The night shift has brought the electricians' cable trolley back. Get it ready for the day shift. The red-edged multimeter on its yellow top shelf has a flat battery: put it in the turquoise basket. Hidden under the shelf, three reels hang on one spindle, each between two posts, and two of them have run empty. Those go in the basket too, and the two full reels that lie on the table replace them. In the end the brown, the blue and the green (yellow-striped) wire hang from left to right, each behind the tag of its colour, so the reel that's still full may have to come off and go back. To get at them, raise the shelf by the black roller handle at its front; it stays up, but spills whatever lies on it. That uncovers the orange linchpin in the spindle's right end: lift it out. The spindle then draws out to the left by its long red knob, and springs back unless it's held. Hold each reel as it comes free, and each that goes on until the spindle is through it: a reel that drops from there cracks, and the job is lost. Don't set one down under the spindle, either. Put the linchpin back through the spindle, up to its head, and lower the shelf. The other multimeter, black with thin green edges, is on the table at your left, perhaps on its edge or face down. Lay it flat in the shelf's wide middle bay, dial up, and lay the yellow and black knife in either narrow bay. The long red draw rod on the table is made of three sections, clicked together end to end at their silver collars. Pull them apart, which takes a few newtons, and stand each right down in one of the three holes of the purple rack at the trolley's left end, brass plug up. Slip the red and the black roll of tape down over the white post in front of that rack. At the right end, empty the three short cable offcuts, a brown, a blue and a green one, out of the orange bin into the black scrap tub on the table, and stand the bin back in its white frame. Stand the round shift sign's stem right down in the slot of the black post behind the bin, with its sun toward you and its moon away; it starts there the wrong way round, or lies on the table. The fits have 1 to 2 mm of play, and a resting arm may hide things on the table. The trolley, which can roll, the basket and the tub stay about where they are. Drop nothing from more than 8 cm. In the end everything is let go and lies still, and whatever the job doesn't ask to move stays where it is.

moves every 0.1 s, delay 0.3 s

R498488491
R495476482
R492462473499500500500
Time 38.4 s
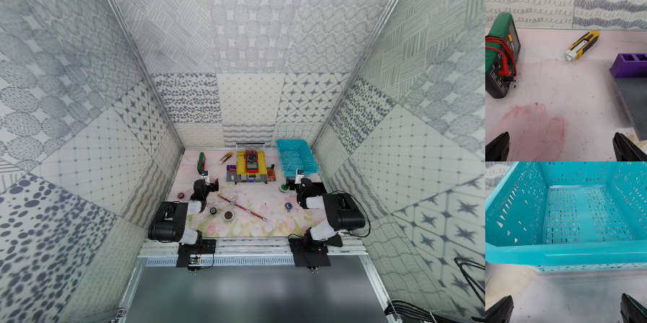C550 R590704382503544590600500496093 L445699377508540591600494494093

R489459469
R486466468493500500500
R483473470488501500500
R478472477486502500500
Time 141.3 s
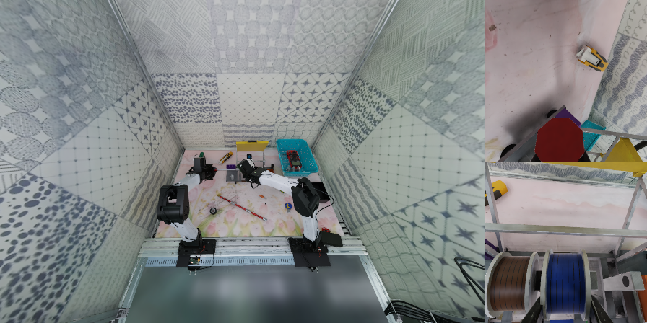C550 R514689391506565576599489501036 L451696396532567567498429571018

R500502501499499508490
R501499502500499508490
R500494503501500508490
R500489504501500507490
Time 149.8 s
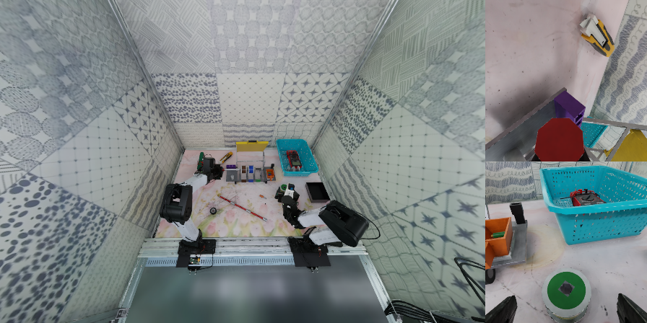C550 R571701360519529594598500480087 L464696395532567567498430571018

hold
hold
R503510507
R504519514
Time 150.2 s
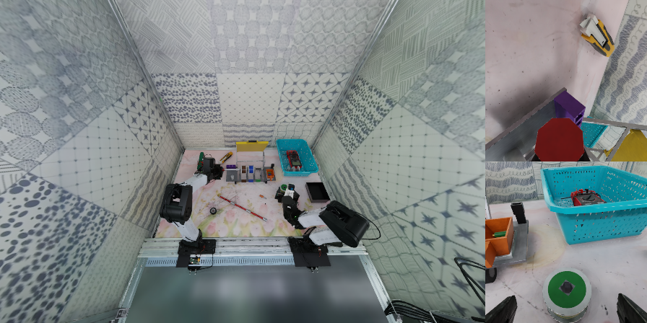C550 R571701360519529594598500480087 L464696395532567567498430571018

R505525519
R503518522
R498505523506499504500
R495498524508498505500
R496497520507499504500
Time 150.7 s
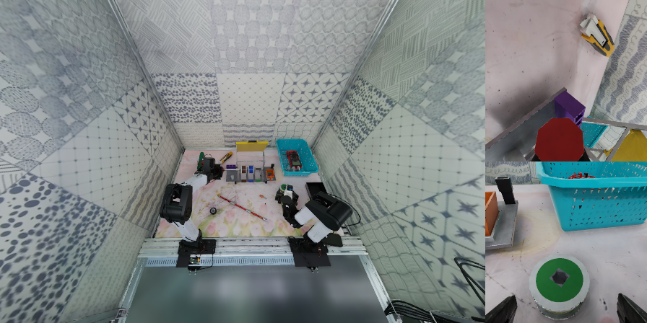C550 R574710361521535591598494480087 L464696395532567567498430571018

R498498515505499503500
R499499513504499502500
R500501512503500502500
R501503511
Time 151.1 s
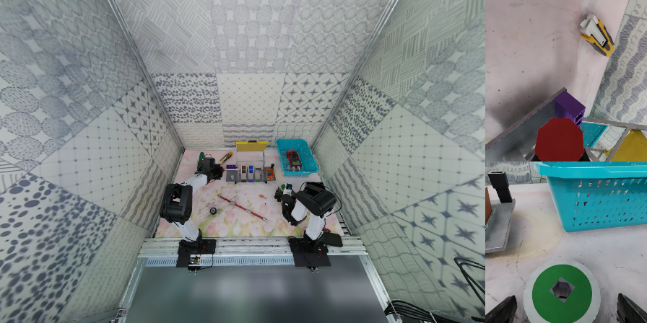C550 R573713367519532593598497480087 L464696395532567567498430571018

R500504511
R501505510
R501506510
R501503508
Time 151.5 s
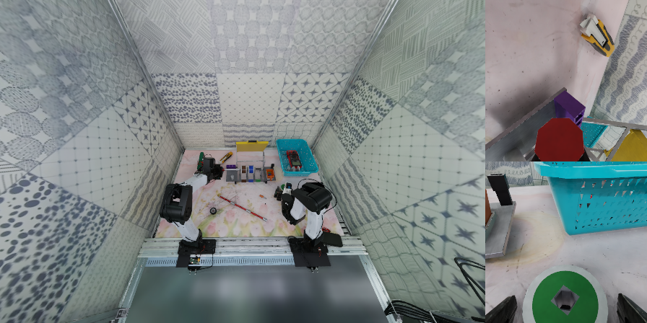C550 R573714369519531593598499481087 L464696395532567567498430571018

R501500507
R501499505
R501500505
R501500504
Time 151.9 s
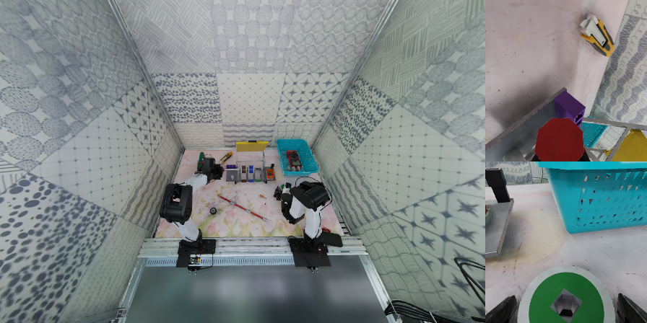C550 R573715370518531593598499481087 L464696395532567567498430571018

R501501504
R502501503
R501501502
hold
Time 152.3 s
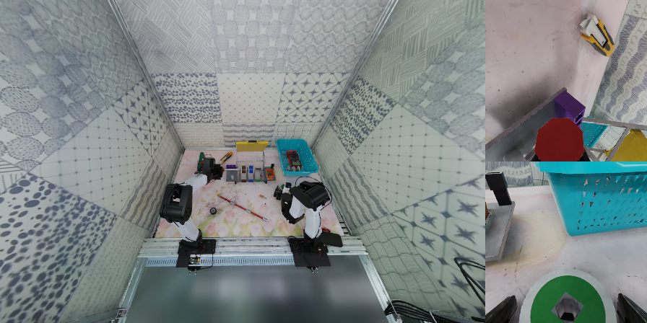C550 R573715371518530593598500481087 L464696395532567567498430571018

hold
hold
hold
hold
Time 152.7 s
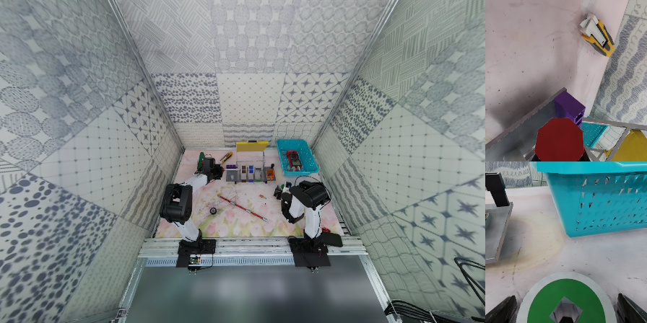C550 R574715371519530594598500480087 L464696395532567567498430571018

R500500500500500500460
R500500500500500500460
R500500500500500500460
R500500500500500500460
R500500500500500500460
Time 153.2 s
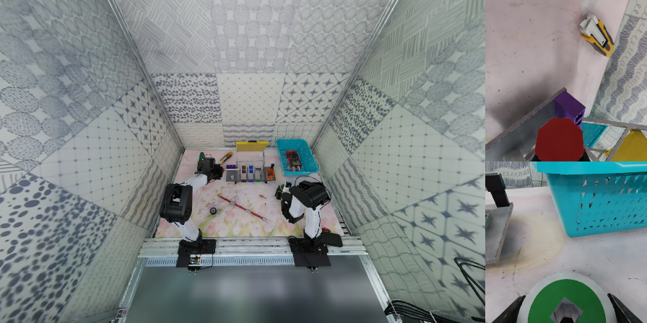C550 R574715371519530594598500480063 L464696395532567567498430571018

R500500500500500500460
R499488500
R498476500
R495464502500500503490
